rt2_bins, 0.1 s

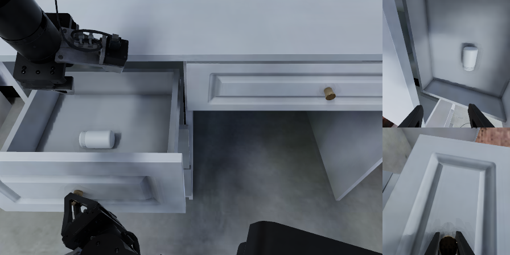R 225 221 -134, 71 69 -15, 1 21 98, 21. L 391 223 16, 39 2 -92, -92 0 -39, 57. Camera 48 14 321, 60 1 -80, 1 -100 0

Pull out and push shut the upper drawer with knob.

0 128 128 128 128 128 128 255 129 128 128 128 128 128 95
